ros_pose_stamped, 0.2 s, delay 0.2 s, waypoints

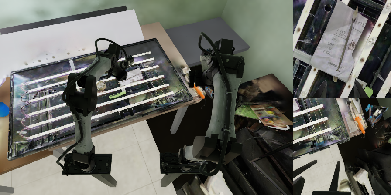R 273 -274 296, 43 0 -90, 2 -100 1, 92. L 486 92 78, 33 -25 -91, -72 -69 -8, 37. Camera -171 -22 881, 53 -3 -85, -1 -100 2
right_pose: {position: {x: 0.2730, y: -0.2745, z: 0.2964}, orientation: {x: 0.975, y: 0.010, z: 0.221, w: 0.004}}
right_gripper: {position: 0.0918}
left_pose: {position: {x: 0.4855, y: 0.0918, z: 0.0782}, orientation: {x: 0.895, y: -0.394, z: 0.207, w: 0.048}}
left_gripper: {position: 0.0374}

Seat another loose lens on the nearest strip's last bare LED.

right_pose: {position: {x: 0.2732, y: -0.2745, z: 0.2966}, orientation: {x: 0.975, y: 0.009, z: 0.222, w: 0.004}}
left_pose: {position: {x: 0.4762, y: 0.1420, z: 0.0882}, orientation: {x: 0.886, y: -0.411, z: 0.209, w: 0.052}}
left_gripper: {position: 0.0387}
